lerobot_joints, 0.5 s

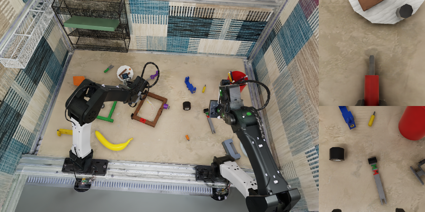R joints 15 51 57 -58 10 12, 239 -267 223, 61 0 -79, 0 -100 0, 50. L joints -32 115 65 -13 -33 -48, 411 156 17, 59 26 -76, 41 -91 0, 13. Camera -184 -28 946, 49 1 -87, 6 -100 2
{"right_j1.pos": 15.3, "right_j2.pos": 50.8, "right_j3.pos": 57.0, "right_j4.pos": -58.3, "right_j5.pos": 9.6, "right_j6.pos": 12.1, "right_grip.pos": 56, "left_j1.pos": -31.9, "left_j2.pos": 115.0, "left_j3.pos": 64.8, "left_j4.pos": -13.4, "left_j5.pos": -32.7, "left_j6.pos": -48.1, "left_grip.pos": 14}

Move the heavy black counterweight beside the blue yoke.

{"right_j1.pos": 21.2, "right_j2.pos": 57.7, "right_j3.pos": 47.3, "right_j4.pos": -37.6, "right_j5.pos": 14.7, "right_j6.pos": 14.3, "right_grip.pos": 71, "left_j1.pos": -31.9, "left_j2.pos": 115.1, "left_j3.pos": 64.8, "left_j4.pos": -13.4, "left_j5.pos": -32.5, "left_j6.pos": -48.1, "left_grip.pos": 37}
